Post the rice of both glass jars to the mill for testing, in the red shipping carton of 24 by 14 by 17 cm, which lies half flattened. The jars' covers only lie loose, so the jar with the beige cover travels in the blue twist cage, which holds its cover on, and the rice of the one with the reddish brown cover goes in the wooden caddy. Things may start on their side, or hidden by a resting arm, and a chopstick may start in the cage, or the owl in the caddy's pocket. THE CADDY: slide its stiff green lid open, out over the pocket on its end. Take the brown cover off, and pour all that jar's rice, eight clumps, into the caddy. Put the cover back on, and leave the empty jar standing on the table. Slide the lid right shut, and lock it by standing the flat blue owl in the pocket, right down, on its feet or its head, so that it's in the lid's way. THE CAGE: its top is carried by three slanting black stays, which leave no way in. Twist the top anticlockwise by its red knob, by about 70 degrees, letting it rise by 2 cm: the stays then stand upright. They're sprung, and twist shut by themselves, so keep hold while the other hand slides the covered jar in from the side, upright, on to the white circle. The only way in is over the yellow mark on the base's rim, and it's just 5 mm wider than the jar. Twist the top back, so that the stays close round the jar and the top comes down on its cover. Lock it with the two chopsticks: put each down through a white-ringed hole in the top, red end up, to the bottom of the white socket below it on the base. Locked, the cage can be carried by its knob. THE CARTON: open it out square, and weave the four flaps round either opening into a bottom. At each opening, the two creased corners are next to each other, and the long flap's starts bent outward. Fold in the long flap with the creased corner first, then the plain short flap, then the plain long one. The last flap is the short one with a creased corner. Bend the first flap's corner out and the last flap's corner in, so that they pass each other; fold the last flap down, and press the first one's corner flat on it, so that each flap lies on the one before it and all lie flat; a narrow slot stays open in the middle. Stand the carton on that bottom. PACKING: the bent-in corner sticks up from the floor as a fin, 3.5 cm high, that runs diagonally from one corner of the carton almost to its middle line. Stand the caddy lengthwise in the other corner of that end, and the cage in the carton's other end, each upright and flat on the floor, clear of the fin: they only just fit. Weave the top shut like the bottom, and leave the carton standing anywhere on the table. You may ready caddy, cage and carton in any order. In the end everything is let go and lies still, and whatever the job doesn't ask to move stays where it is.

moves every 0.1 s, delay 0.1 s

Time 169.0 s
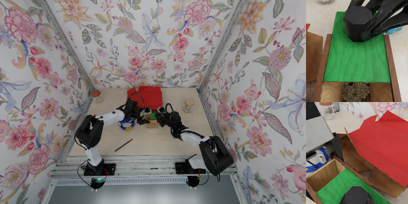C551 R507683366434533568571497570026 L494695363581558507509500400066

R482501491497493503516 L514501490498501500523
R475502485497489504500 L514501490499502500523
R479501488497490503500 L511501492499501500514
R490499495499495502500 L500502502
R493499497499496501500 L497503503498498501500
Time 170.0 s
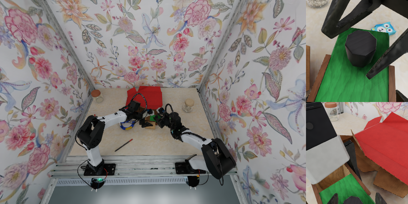C551 R506679361431531565569499573045 L499695360582558504505500400088

R520488473496497498500 L497501503
R509508481494496496500 L497502503
R501519490492496496500 L496502504
R500516493494497496500 L496501504
R500510495497497498500 L496501504
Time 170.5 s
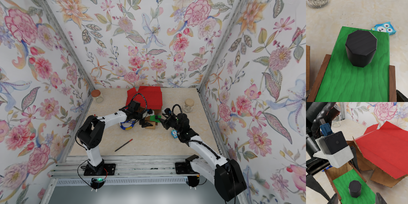C551 R513671355430530565568500573045 L499695360582558504505500400088

R500507496498498498500 L497501503
R500506497499498498500 L497501503
R500505497 L496501503
R500505497 L496502504
R500505497 L496501504
R500505497 L497501503
R500505497 L497501503
R500504498 L496501503
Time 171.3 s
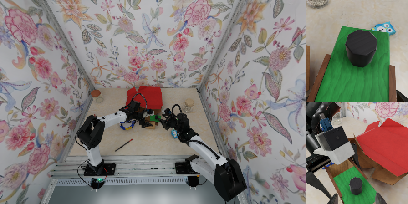C551 R513672354430532564568500574045 L499695360582558504505500400088

R500503498 L496501504
R500502499 L496501504
L497501503
L497501503
L497502503
L496501504
L496501504
L496501504
L496501503
R495507504500508500500 L497502503
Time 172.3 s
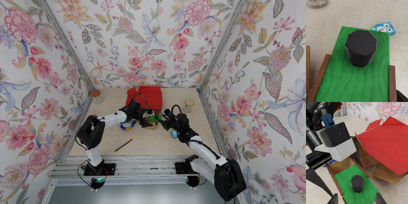C551 R513673353430533563567500574045 L499695360582558504505500400088

R490513507500515500500 L497501503
R487516512500518501505 L492501504499502501507
R491511519502519502505 L486501505499506502507
R497503526504517504500 L482501506500509502500
R497499526506513505500 L479500506500511502500
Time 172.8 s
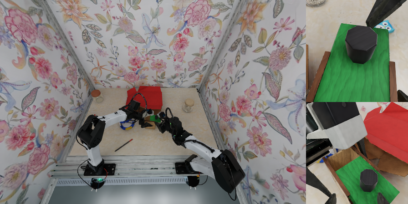C551 R507683354437539567573500568050 L497695360581558501502499400094

R496495523506509505500 L479500502500513502500
R494497518504506504500 L479501499499515502500
R497499512502505502491 L484501496498511501491
R498500507500504501491 L488502494498507501491
R500502504499503501482 L492501492498504501482
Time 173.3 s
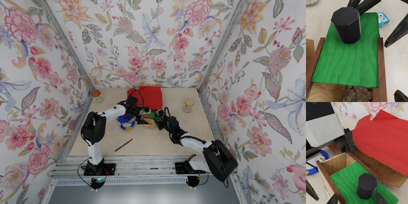C551 R505683360440532573577498564044 L492695364580559493490502401088

R503502505498504501482 L495500491496503501482
R504503506498505501482 L496501490495502501482
R506503507498506500483 L497500491496502501482
R504500506499505500485 L498500493496502500482
R503500505499504500489 L498500493496502500491
